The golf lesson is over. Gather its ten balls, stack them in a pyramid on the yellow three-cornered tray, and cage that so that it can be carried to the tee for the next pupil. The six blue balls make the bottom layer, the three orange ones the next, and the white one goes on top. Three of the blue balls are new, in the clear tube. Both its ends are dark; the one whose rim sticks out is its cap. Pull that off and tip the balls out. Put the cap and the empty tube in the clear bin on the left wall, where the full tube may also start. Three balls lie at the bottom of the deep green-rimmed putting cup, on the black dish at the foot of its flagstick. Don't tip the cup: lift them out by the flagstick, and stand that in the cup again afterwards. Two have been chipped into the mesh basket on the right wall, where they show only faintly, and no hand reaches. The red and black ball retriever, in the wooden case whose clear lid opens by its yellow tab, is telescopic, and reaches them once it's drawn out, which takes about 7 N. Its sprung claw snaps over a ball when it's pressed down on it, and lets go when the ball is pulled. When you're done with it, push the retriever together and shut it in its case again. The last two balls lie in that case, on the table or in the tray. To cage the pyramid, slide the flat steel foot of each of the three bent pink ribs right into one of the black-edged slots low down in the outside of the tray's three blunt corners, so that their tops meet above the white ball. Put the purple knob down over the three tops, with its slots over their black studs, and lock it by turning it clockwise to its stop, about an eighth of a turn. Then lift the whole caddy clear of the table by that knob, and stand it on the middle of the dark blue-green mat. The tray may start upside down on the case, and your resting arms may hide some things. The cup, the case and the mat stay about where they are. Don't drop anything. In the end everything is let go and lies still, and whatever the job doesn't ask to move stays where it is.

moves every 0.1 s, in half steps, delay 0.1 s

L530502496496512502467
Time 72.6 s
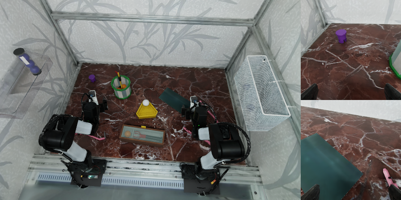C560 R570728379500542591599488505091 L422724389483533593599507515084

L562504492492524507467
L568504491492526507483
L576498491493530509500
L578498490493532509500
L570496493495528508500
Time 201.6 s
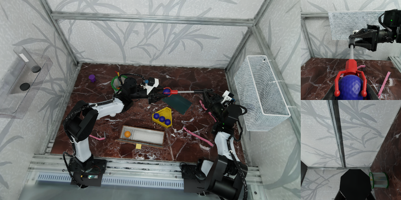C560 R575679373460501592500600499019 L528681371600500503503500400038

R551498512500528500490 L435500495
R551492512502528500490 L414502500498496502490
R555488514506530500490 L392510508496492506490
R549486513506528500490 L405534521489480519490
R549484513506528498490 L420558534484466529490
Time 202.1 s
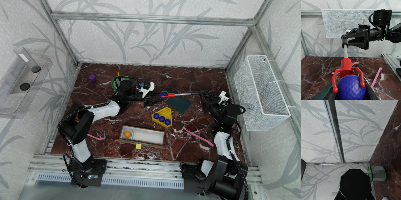C560 R571681371454503589499600496019 L520682365600502499499499400038

R541482511508522497490 L443574540479458538490
R492484501508498497490 L479576510479466542490
R495458488509498485490 L497564492481472539490
R506434477508506473490 L499550492485472537490
R514424475508510467490 L496530500490476531490
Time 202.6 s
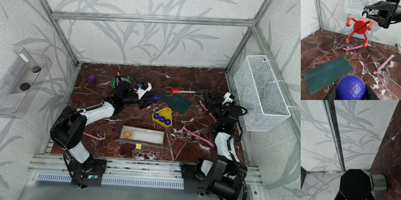C560 R578677371465503593503600498019 L515699370593531520526484405038

R524410472509514461490 L496516506492476529490
R532424474503518460490 L499506510494476527490
R530448478496520466490 L501502508496478522490
R532448476495522464490 L500506506494478525490
R532442472493522462490 L501514508490476527490
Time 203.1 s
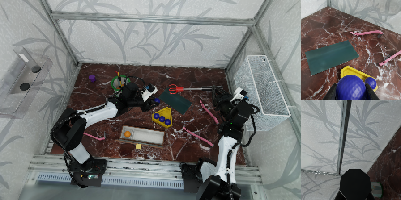C560 R582662366474505596522598501019 L516703370584547527539484409038

R534444473495520464490 L501514510490478525490
R534434470495522462490 L503522512488478527490
R534436466495522460490 L501538510484476529490
R530440468495520462490 L501538508484476527490
R530434466495520460490 L500536506484476529490
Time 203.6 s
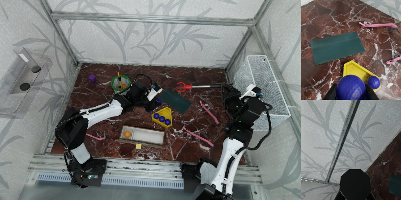C560 R589648360490511599543590494019 L519708371569564533553485417038

R529432464495520460490 L502534506484474529490
R530438466495520462490 L502528506486476527490
R532438468495520462490 L500534502486476529490
R534440468493522460490 L498540500484474531490
R532442470493520464490 L498538500484476529490
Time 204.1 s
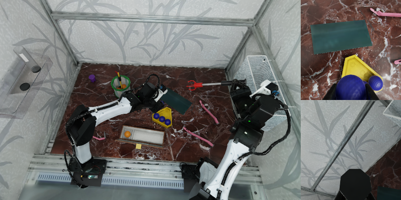C560 R594635354504512599558580488019 L522713371555576534564487425038

R534436468495520462490 L496540496484476529490
R536438465493522460490 L493540492482474531490
R532444470493520464490 L493536492484476529490
R530436466495520462490 L493538490484476531490
R531434464495522460490 L489542487482474533490
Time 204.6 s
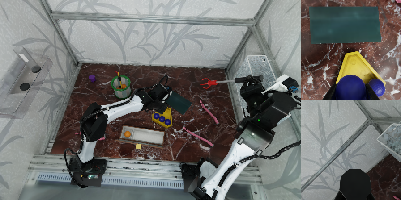C560 R600622348519510598571567479019 L526719370538587532575492434038

R530440468495520464490 L485540487484476531490
R530436466495522462490 L481540487488480527490
R533436464493522460490 L475540488490484523490
R530442468493520464490 L477532494493488517490
R534440466493522460490 L482524499497492512490
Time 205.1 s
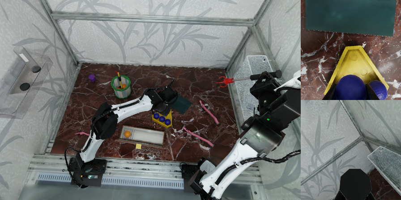C560 R607609342535505594580551467019 L526726367522593528582498442038

R533440464493522458490 L486518499499494508490
R528452468493520464490 L490510501500496506490
R530448466493520460490 L492512501
R531446462491522459490 L492516501
R541446455488528451490 L492520503
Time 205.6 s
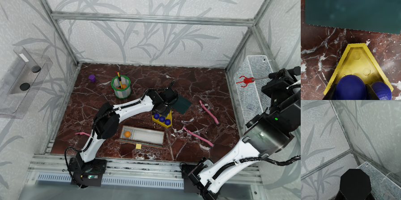C560 R614599335549500587583533454019 L526727367520594528583499444038

R541452455486526449490 L492524503
R542482467482524449490 L492526503
R544498477478522449490 L490530501
R537526509477512466490 L488532501
R534540528477508482490 L490534501
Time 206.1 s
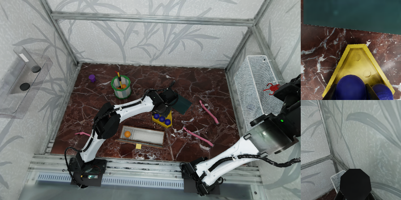C560 R623600330561497579579508439019 L526729367520594528583499444038

R525536534481506489490 L492530501
R525542538482504497490 L492534503
R533554540480506501490 L490538501
R531550536482506503490 L490538501
R531558536480506505490 L490532501
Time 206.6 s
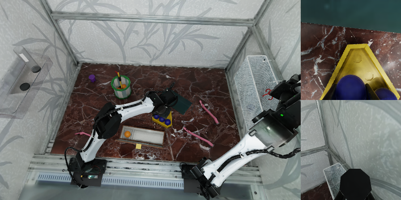C560 R628610339560508579579503439019 L526733367520594528583499444038

R530556532480506507490 L490522503
R524552528482504505490 L490516501
R515532517488504501490 L490516501
R511528515488502501490 L488516501
R511524515490502501490 L488516501
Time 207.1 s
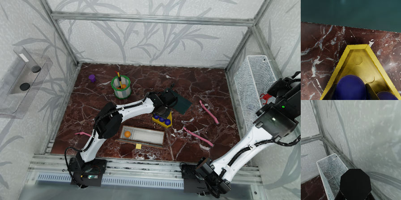C560 R633620344561519577578502437019 L526734367520594528583499444038

R509524517490500501490 L490514499
R509524517490500501490 L494508500
R507522516490500501490 L496506500
R507520514492500501490 L498504500
R507520514492500501490
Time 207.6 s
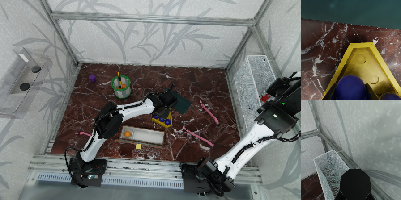C560 R635624347561524576578502437019 L525735367518594529583501444038

R505518512492500501490
R505518514492498501490
R503514510494498498490
R501508508
R498504504
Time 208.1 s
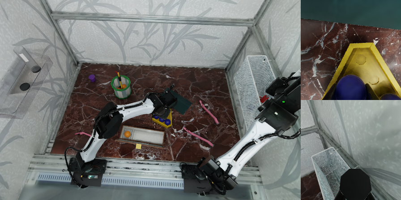C560 R636627348560527575577502437019 L525736368518594529583501444038

R498500504
R498498504
R498498504
R498498504
hold
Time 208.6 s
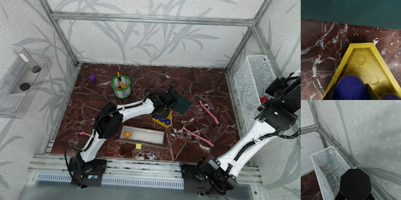C560 R636627348560528575578501437019 L525736368518594529583501444038

hold
hold
hold
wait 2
L498500498498500500514
L498500498498500500508
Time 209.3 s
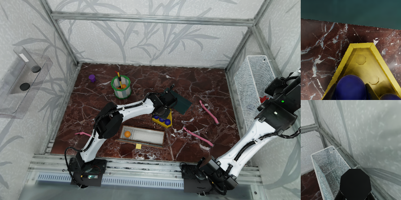C560 R636627349560527575578500437019 L525736368518594529583501444038

L498500498498500500507
hold
hold
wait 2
R494514502 L498474498
R486526505 L498448498
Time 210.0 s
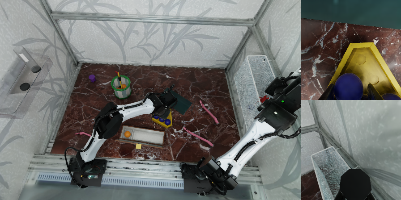C560 R636627349560527575578500438019 L525736367518594528583501444045

R482534503 L498418500504506494500
R484526497 L498396502509510487500
R489508493506504496490 L498394504511510483500
R493510492506504496490 L499384510520518471500
R498520494506504498490 L497388514525524460500
